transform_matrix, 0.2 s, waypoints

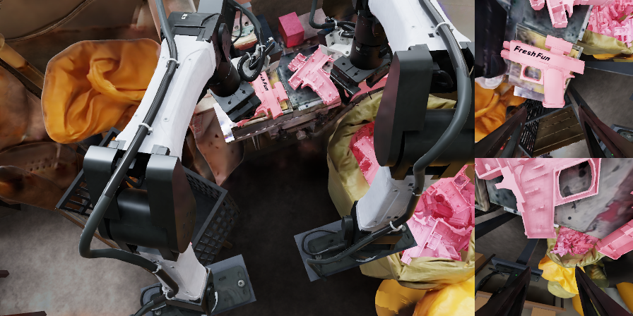R 272 -266 61, -17 3 -99, 30 -95 -8, 62. L 332 -35 75, 4 -19 -98, -97 -26 1, 75. Camera -10 0 694, 34 1 -94, -30 -94 -12
right matrix: 0.938 0.304 -0.169 0.272 0.313 -0.949 0.030 -0.266 -0.151 -0.081 -0.985 0.061; gripper: 0.062
left matrix: 0.257 -0.965 0.045 0.332 -0.946 -0.260 -0.193 -0.035 0.197 0.007 -0.980 0.075; gripper: 0.075

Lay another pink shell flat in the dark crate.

right matrix: 0.939 0.305 -0.161 0.272 0.313 -0.949 0.029 -0.266 -0.144 -0.078 -0.986 0.063
left matrix: 0.258 -0.965 0.044 0.332 -0.946 -0.262 -0.191 -0.036 0.196 0.008 -0.981 0.066
